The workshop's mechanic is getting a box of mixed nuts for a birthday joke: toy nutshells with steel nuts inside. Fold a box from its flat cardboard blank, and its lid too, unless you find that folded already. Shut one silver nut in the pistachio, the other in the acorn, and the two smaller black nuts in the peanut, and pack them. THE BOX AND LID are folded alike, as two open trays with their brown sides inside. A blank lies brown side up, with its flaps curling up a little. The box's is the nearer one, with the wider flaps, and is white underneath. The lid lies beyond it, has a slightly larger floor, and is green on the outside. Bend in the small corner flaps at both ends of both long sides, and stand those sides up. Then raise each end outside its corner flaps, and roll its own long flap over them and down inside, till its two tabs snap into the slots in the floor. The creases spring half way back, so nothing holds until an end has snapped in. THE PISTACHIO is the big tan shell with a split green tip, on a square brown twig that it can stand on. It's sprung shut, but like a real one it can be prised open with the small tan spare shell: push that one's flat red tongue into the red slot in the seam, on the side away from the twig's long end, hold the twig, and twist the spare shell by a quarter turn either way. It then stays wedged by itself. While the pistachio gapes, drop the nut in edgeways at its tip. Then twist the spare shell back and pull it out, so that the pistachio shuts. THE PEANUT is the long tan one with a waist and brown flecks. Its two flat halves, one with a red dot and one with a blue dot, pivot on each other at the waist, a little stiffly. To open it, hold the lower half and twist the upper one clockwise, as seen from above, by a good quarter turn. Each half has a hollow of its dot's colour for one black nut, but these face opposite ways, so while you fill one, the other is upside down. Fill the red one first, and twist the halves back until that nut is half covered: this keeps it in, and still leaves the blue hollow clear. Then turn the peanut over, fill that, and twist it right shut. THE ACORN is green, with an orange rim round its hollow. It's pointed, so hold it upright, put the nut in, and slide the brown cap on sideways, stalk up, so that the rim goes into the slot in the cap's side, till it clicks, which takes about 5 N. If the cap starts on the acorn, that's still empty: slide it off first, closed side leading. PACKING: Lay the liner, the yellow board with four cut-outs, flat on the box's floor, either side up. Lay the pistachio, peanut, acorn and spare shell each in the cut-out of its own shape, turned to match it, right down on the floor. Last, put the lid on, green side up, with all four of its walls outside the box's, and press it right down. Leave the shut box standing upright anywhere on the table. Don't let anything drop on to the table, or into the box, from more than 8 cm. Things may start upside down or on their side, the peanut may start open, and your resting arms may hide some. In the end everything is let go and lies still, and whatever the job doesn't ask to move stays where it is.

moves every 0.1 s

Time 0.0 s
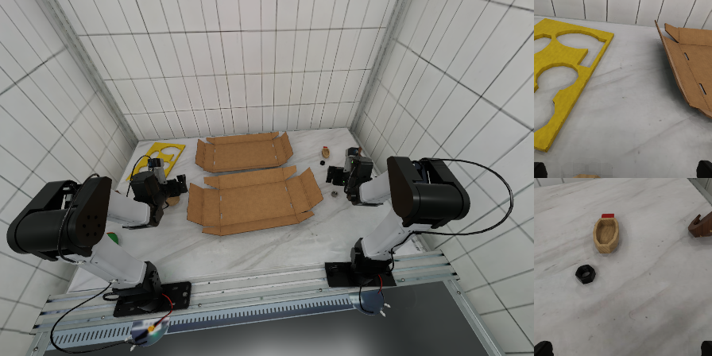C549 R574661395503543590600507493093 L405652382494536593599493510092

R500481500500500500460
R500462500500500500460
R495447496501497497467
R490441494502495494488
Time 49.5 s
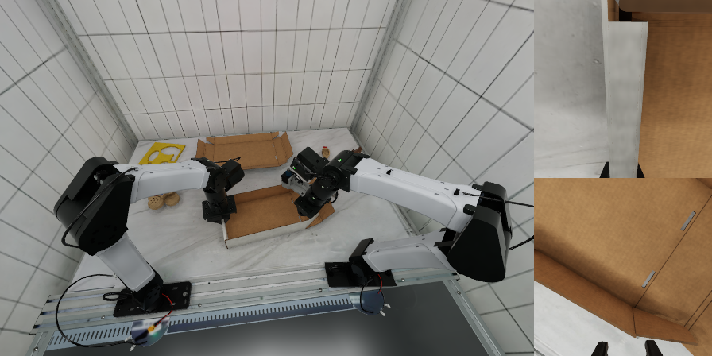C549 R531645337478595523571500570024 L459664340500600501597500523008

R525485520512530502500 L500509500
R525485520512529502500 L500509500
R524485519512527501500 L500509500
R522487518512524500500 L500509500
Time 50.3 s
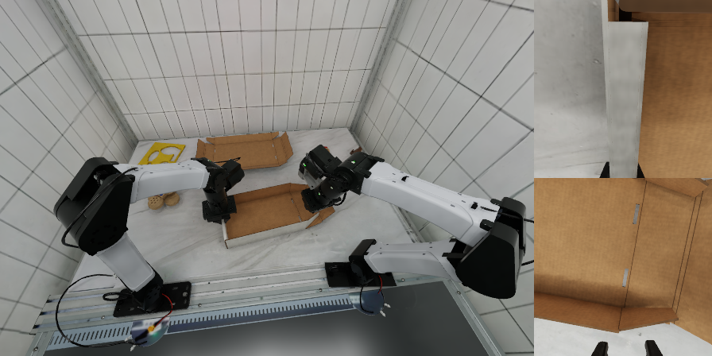C549 R535643340481592533592505539024 L459664340500600501597500523008

R519488515511515497500 L500509500
R518488514511514497500 L500509500
R517489514511511496500 L500508500
R516489513511508496500 L499509500
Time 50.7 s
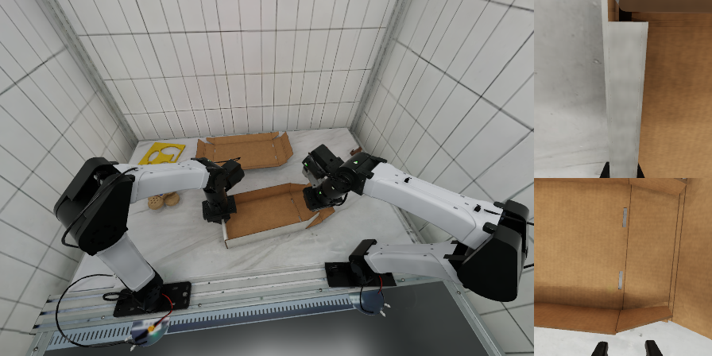C549 R536642340482592536595506531024 L459664340500600501597500523008

R515490512510506495500 L500509500
R514489512510505495500 L500509500
R514489512510505495500 L500509500
R514489512510504495500 L499509500
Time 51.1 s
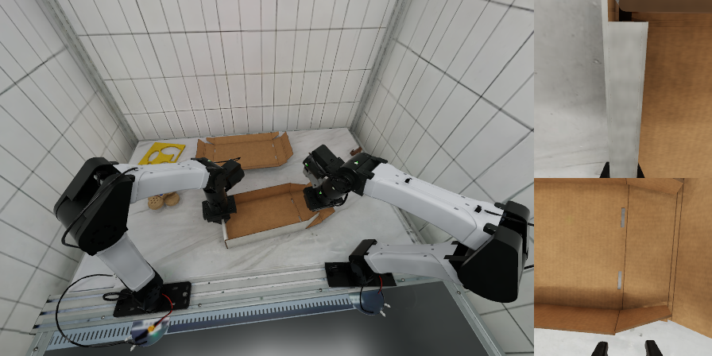C549 R536642340483592536595507530024 L459664340500600501597500523008

R514489512510504495500 L500509500
R514489512510504495500 L500509500
R513489512510504495500 L500509500
R513489512510504495500 L499509500
R513489512510504495500 L499509500
R513489512510504495500 L500509500
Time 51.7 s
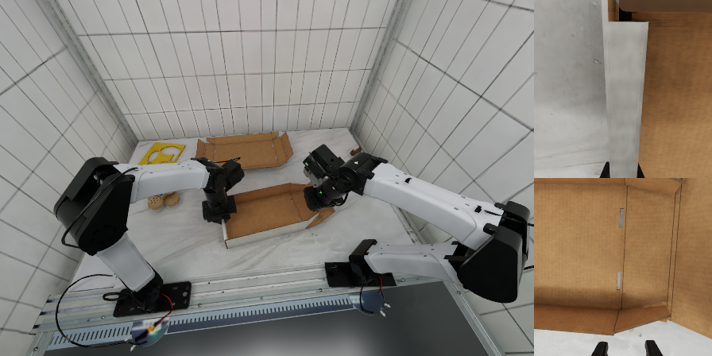C549 R536642341483592536595506529024 L459664340500600501597500523008

R513489512510504495500 L500509500
R512490511510503495500 L499509500
R510492509508503495500 L500509500
R508495508506502496500 L499509500
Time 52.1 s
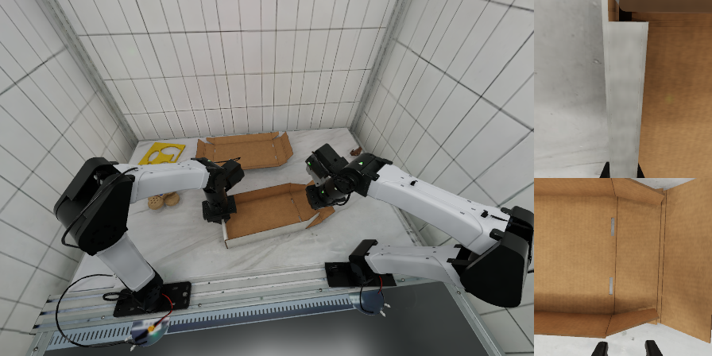C549 R538641342485590541596504527024 L459664340500600501597499523008

R506497506504502496500 L499509500
R505497506504501496500 L500509500
R505497506504501497500 L499509500
R505497505504501497500 L500509500
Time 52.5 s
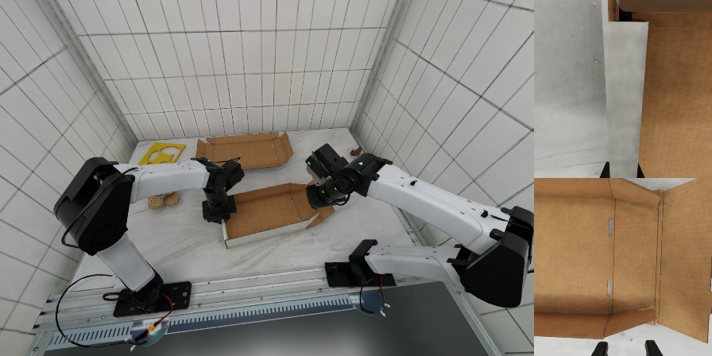C549 R538641342485590542596503527024 L459664340500600501597499523008

R504497505503501497500 L500509500
R504497505503501497500 L499509500
R504497505503501497500 L500508500
R504497505503501497500 L500509500
R504497505503501497500 L499509500
R504497505503501497500 L499509500
R503497504503501498500 L500509500
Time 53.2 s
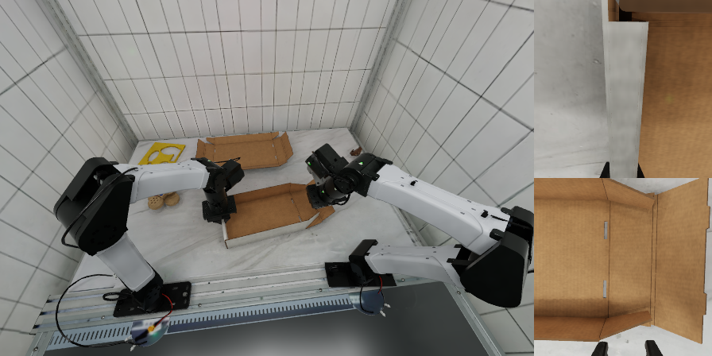C549 R539641343487589543596501526024 L459664340500600501597499523008

R501498503 L500508500
R500498502 L499509500
R500498501 L499509500
R499498501 L500509500
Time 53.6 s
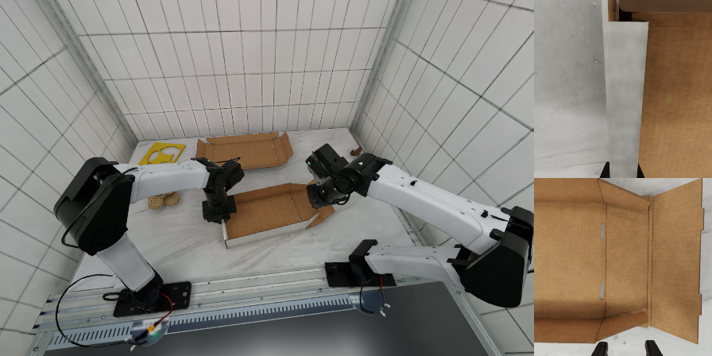C549 R539640343488589544597500526024 L459664340500600501597499523008

R499498501 L500509500
R499498501 L499509500
R500498501 L499509500
R499498501 L500509500
R499498501 L500509500
R499498501 L500509500
R500498501 L499509500
R496502515496500499491 L499509500
R493506529492500498491 L500509500
R490506534491499498486 L500509500
R486509535490497499488 L500509500
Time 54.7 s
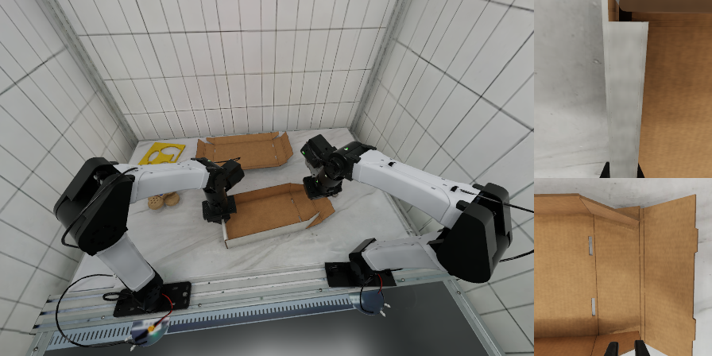C549 R539643352494593537597497522006 L459664340500600501597499523008

R485507534489496500491 L500508500
R486504532491497501500 L499509500
R487507533489497500500 L499509500
R488510531487497499500 L500509500
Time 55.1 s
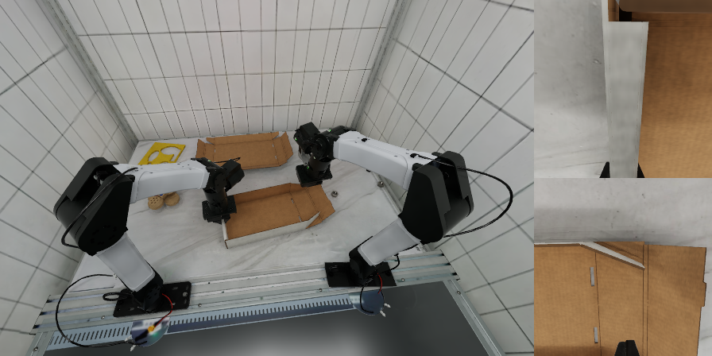C549 R535644364495596528597498523000 L459664340500600501597499523008

R490509527487497499500 L500508500
R490511526486497499500 L499508500
R492512524484498498500 L500509500
R493510518486498498500 L500509500
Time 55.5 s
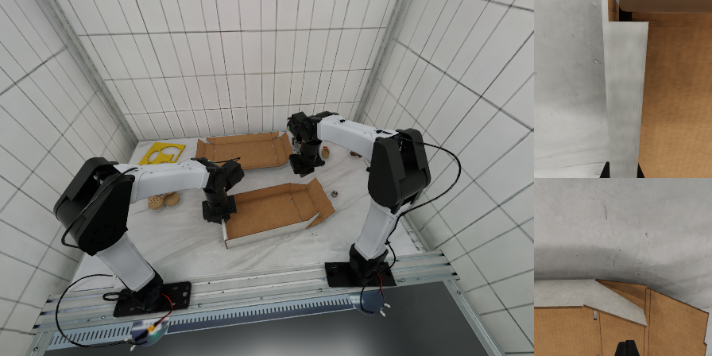C549 R531647378497598519597499523000 L459664340500600501597499523008

R495515515486498498500 L500509500
R496518510486498498500 L499509500
R496525509487498498500 L500509500
R497532505489499499500 L500509500
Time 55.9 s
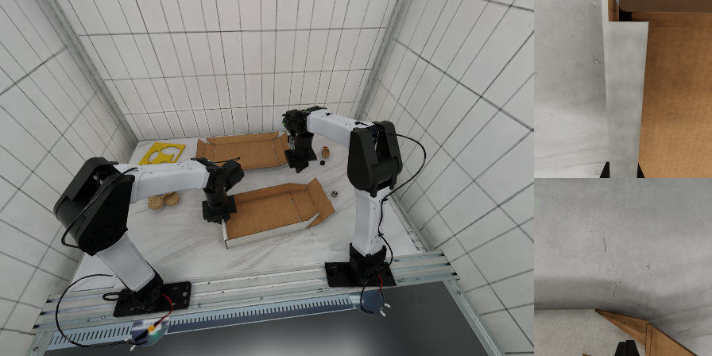C549 R529652385499599511597498523000 L459664340500600501597499523008

R500535495491499499500 L499509500
R499534493494499500500 L500509500
R500531488495499501500 L500509500
R500528484495499501500 L499509500
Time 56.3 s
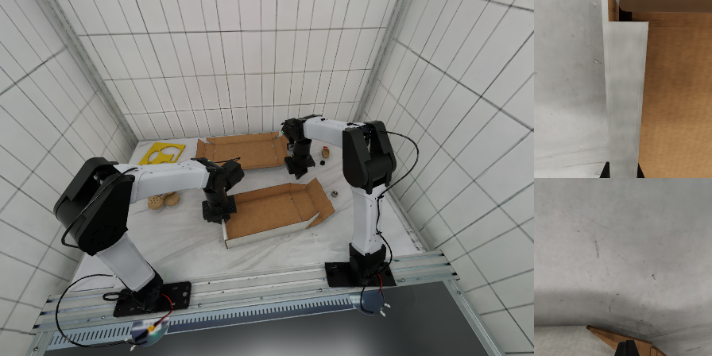C549 R530660384500600507597498523000 L459664340500600501597499523008

R500518479496499501500 L499509500
R500508475497499501500 L500509500
R498499473 L500509500
R495491473 L499509500
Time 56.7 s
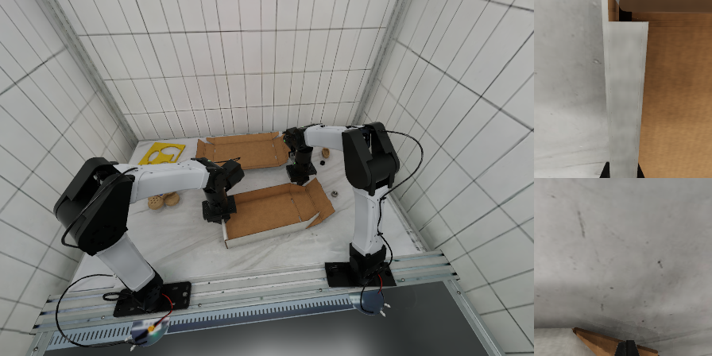C549 R532664378501600505597498523000 L459664340500600501597499523008

R491491472 L500509500
R491494471 L499509500
R492492472 L500508500
R493488473497500501500 L500508500
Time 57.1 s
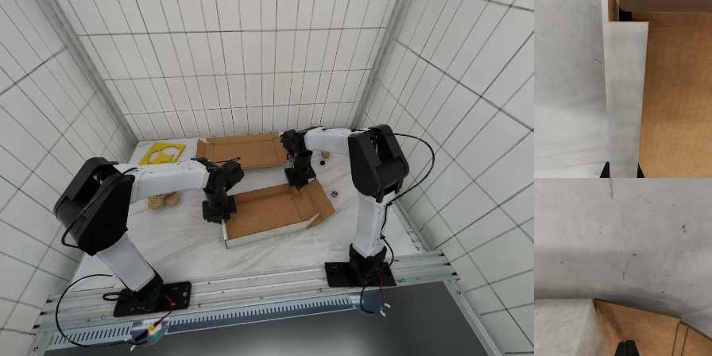C549 R529662373500600507597498524000 L459664340500600501597499523008

R496474476497500501500 L500509500
R499464477496500501500 L500509500
R505464470496501500500 L500509500
R508466465496501500500 L500509500
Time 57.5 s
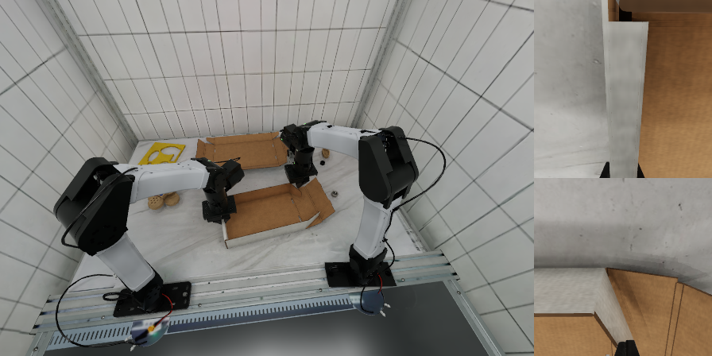C549 R529653369499600509597499524000 L459664340500600501597499523008

R513479453496500500500 L499509500
R517492445495500499500 L499509500
R519502445493500498500 L499509500
R517503449494500499500 L500509500
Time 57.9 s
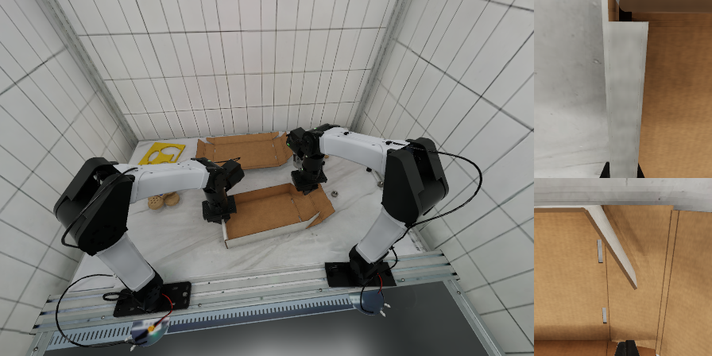C549 R534649356499600508597499524000 L459664340500600501597499523008

R516502451496500500500 L499509500
R516502453496500500500 L499509500
R515503452497500500500 L500509500
R516505452496501500500 L500509500
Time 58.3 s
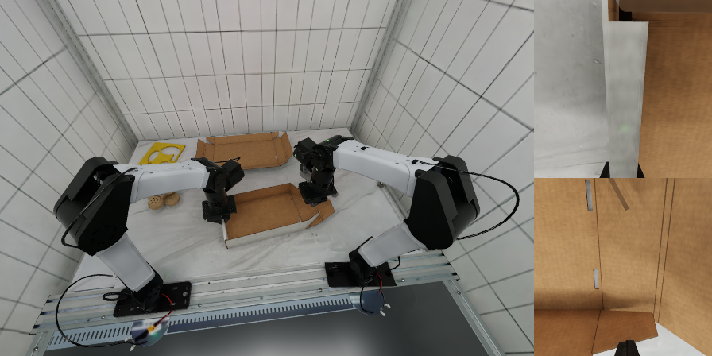C549 R539650344499600508597499525000 L459664340500600501597499523008

R515506456496501499500 L500509500
R514511463496501499500 L500509500
R512518467495501499500 L499509500
R509528475495501499500 L499509500
